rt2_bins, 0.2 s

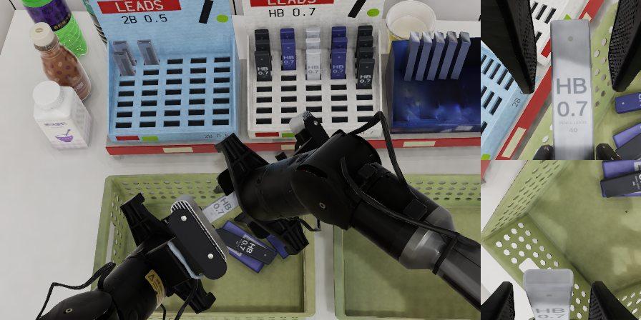R 283 102 193, 21 53 -82, -63 -57 -52, 35. L 257 146 179, 74 -24 -63, -63 -58 -52, 19. Camera -3 -3 879, 44 14 -89, 10 -99 -10

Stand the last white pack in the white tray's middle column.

0 128 128 128 128 128 128 164 128 128 128 128 128 128 224
